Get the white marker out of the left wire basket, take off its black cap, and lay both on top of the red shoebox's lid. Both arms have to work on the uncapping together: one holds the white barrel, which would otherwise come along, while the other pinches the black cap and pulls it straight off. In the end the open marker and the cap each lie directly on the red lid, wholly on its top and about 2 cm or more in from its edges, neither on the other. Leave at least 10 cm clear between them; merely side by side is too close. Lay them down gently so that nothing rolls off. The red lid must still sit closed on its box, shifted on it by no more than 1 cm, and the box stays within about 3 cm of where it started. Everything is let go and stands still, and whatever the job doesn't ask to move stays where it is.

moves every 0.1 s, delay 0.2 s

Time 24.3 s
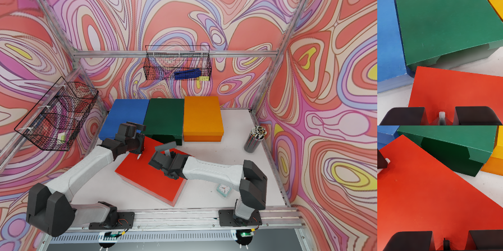C550 R479685333480577561595500531008 L439683361520577560595499470007

L496506499
L498504499
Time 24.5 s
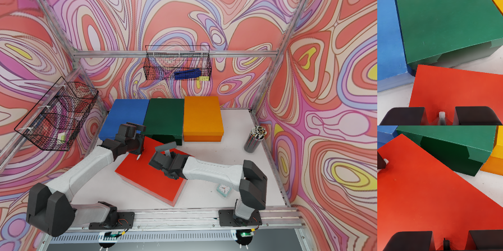C550 R479685333480577561595500531008 L438684360519578560595500470007

L499504499
L499503500
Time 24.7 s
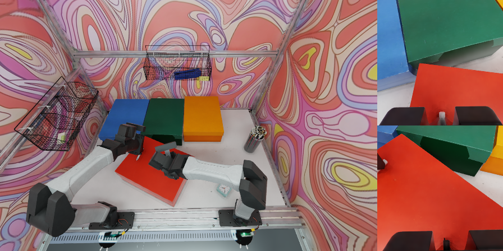C550 R479685333480576561595499531008 L437684360519578560595500470007

L499503500
L499503500
L500503500
L500503500
L500502500
L500503500
L500503500
L500503500
L500503500
R500500499500500500516 L500503500499500500518
R500500499500500500517 L500503499499500500518
R500500500500500500515 L500502499499500500516
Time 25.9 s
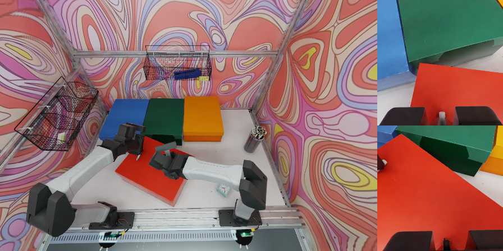C550 R479685334481576562595499531008 L437684360519578560595500470008

L500502499
R498500499 L500502500
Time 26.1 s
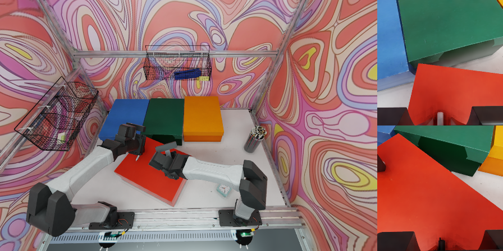C550 R480685334482576562595498530025 L437684360519578560595500470025

R497500499
R498500499 L500502500
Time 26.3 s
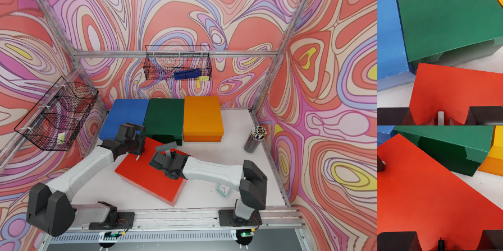C550 R480685334482576562595498530024 L437684360519578560595500470024

R498491499 L500493500
R498481499 L500484500
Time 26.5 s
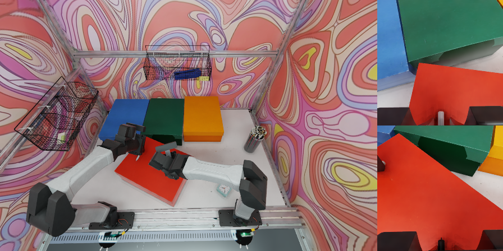C550 R480685334482576562595498530024 L437684360519578560595500470024

R508465501500499502518 L489466502500500500519
R513448504501499504518 L480447509503500499519
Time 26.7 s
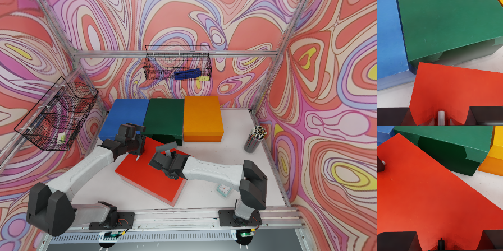C550 R481685333484578561595496530024 L437685359518580557595500470024

R524440509502499508524 L467444513505501498524
R531437513504498511514 L460449512505503497513
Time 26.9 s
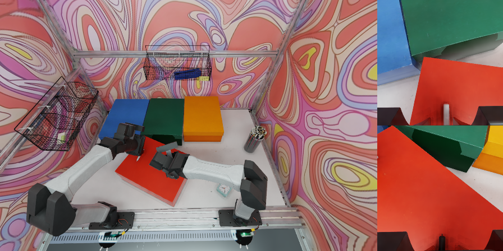C550 R486683332489580559595491530045 L432680359514582556596501473046

R533446511504497510518 L462460508504505498517
R532458507503496506508 L470464507505506498508
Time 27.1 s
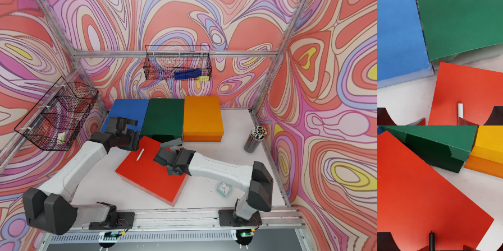C550 R492675334487579560596495528061 L424673361513581557597501476061

R524473503501496503510 L482471506504507498510
R518481502501496502500 L488477505503507498500
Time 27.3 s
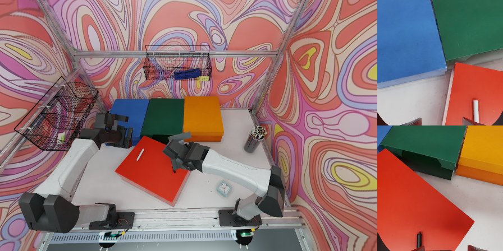C550 R498667336484577562596498527071 L416668362513580558597501477070

R508486501501496502500 L496484504503506498500
R503489500501496502500 L502487504503505498500
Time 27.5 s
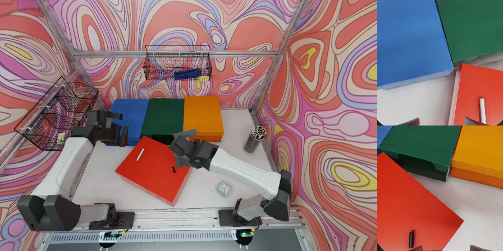C550 R502665336484577561596498528074 L413666362514580558597501475073

R500491500501497502500 L505488503503504498500
R499491500501498503500 L505488503502503498500
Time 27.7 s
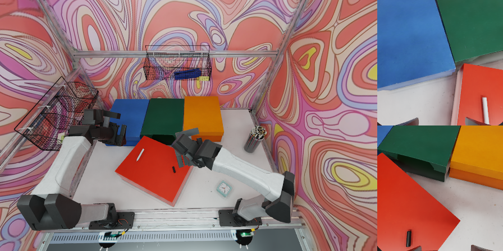C550 R503665336483577561596498529074 L412665362515580558596501474073

R499491501501498503500 L504489503502503498500
R499491501501498503500 L504489503502502498500
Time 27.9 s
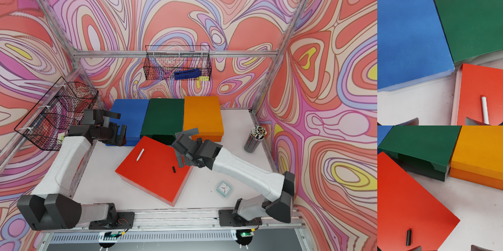C550 R503665336483577561596498529074 L412665362516580558596501473073

R500491501501498503500 L504489502502502498500
R499491501501498503500 L504489502502502498500
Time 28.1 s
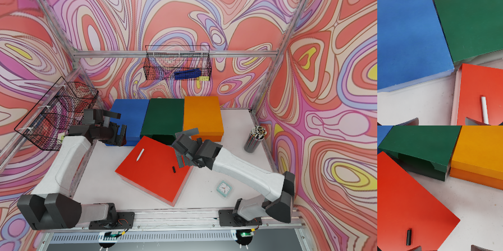C550 R503665336483578561596498530074 L412665362516580558596501472073

R499491501501498503500 L504489502502502498500
R499491501502498503500 L504489502502502498500
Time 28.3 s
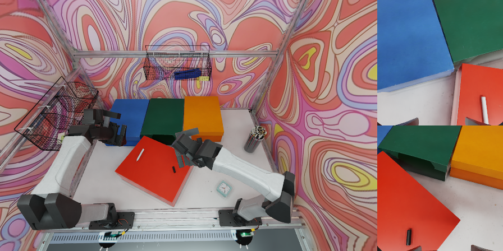C550 R503665336483578560595498530074 L413665362516580558596501472073

R499491501502499503500 L504489503502501498500
R499491501502499503500 L503489503503501498500
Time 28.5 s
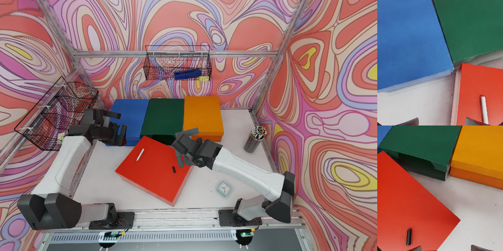C550 R503665336483578560595498530074 L413665362516580558596501472073

R499490501502499503500 L503491502502501499500
R499490501502499503500 L502492501
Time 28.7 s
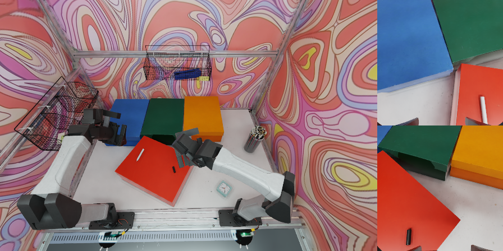C550 R503665336483578560595498530074 L413664362517580558596500472073

R499490501502499503500 L502492502
R499490501502499503500 L502492502
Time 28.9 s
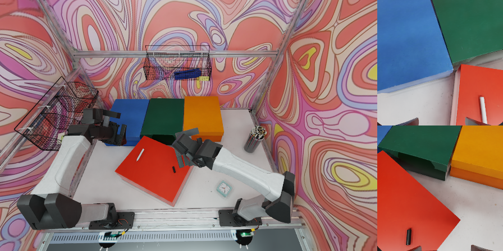C550 R503665336483578560595498530074 L413664362517580558596500472073

R499490501502499503500 L502493502
R499491501502499503500 L502493502
R499492501 L502494502
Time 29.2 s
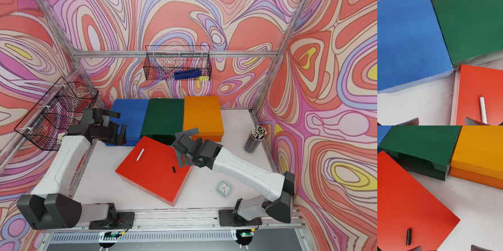C550 R503664336482578561595498530074 L413664363517580558596500472073

R498494501 L503493502
R498496502 L502494501
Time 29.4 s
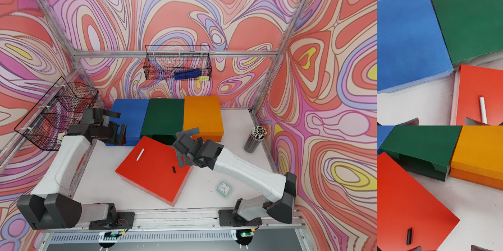C550 R503664336482577561595499530074 L413664363517580558596500472073

R498496502 L502494501
R498496502 L502494501
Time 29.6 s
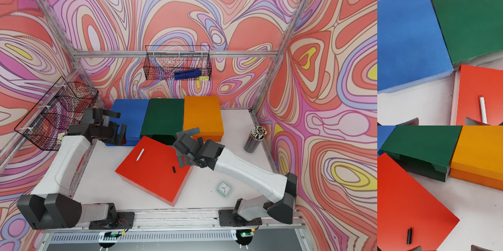C550 R503664336482577561595499530074 L413664363517580558596500472073

R498496502 L502494501
R497496502 L503494501
R497496501 L502494501
R497496501 L502495501
R498496501 L502496501
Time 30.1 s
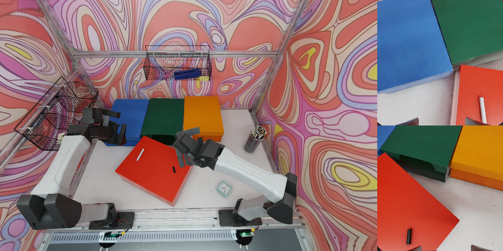C550 R503663336481577561595499530074 L413663363517579559596500472073

R497496501 L502497501
R498496501 L502497501
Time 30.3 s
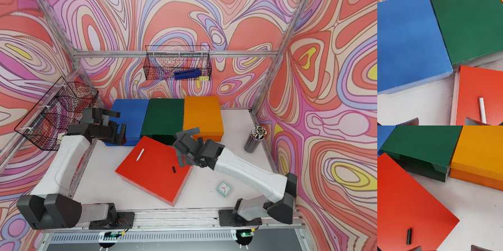C550 R503663336481577561595499531074 L413663363517579559596500471073

R497496501 L502497500
R498496501 L502498500
R498496501 L502497501
R498496501 L502497501
R498496501 L502498501
R498496501 L502498500
R498496501 L502498500
R498497501 L502498500
R498497501 L502498500
R498497501 L502498500
R498497501 L502498500
R498497501 L501498501
R498497501
R499498501
hold
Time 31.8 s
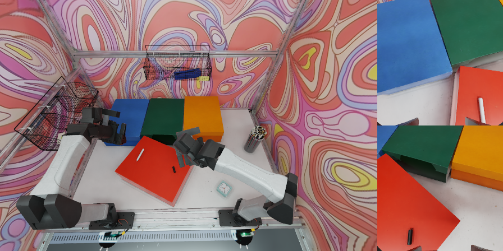C550 R503663336481577561595500531074 L413662363518579559596500471073

hold
hold
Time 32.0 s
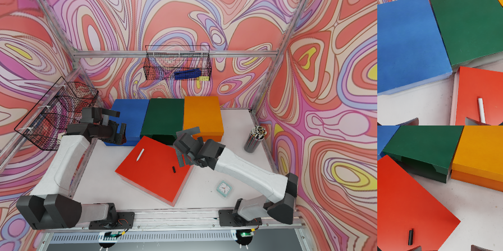C550 R503663336480576561595500531074 L413662363518579559596500471073

hold
hold
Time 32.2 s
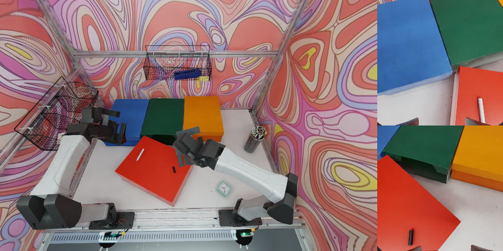C550 R503663336480576561595500531074 L413662363518579559596500471073

hold
hold
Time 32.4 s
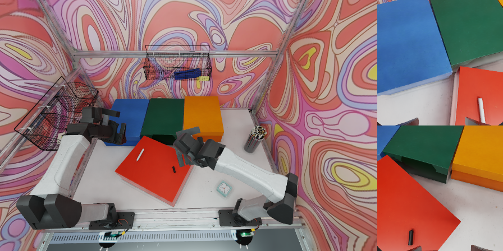C550 R503663336480576561595500531074 L413662363518579559596500471073

done
